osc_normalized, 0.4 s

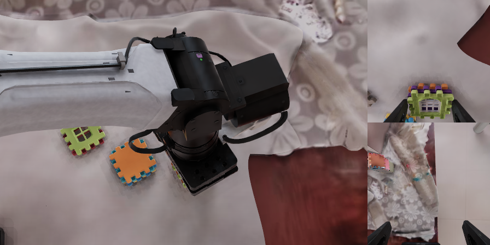R 270 -438 310, 45 2 -89, 1 -100 -2, 95. L 88 35 23, 0 5 -100, -91 -41 -1, 59. Camera -118 13 711, 36 4 -93, -11 -99 -9

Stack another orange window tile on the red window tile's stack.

[0.000, 0.000, 0.000, 0.000, 0.000, 0.000, -1.00, 0.018, 0.007, 0.186, -0.014, 0.008, -0.002, -0.39]
